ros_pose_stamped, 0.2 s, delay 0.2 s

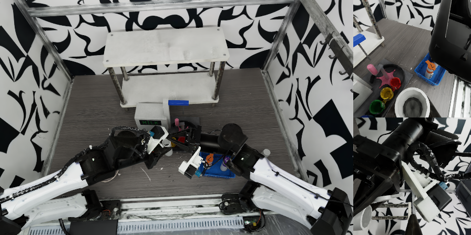R 153 -17 337, 21 98 4, -5 -3 100, 0. L 163 3 253, 42 -79 -45, -89 -46 0, 29. Camera -144 -34 933, 53 -1 -85, -5 -100 -2
right_pose: {position: {x: 0.1533, y: -0.0169, z: 0.3369}, orientation: {x: 0.058, y: 0.689, z: 0.717, w: 0.089}}
right_gripper: {position: 0.0000}
left_pose: {position: {x: 0.1635, y: 0.0028, z: 0.2526}, orientation: {x: 0.728, y: -0.440, z: 0.450, w: 0.272}}
left_gripper: {position: 0.0295}

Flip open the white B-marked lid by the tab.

right_pose: {position: {x: 0.1538, y: -0.0322, z: 0.3168}, orientation: {x: 0.078, y: 0.709, z: 0.697, w: 0.072}}
left_pose: {position: {x: 0.1634, y: 0.0056, z: 0.2477}, orientation: {x: 0.735, y: -0.442, z: 0.442, w: 0.262}}
left_gripper: {position: 0.0182}
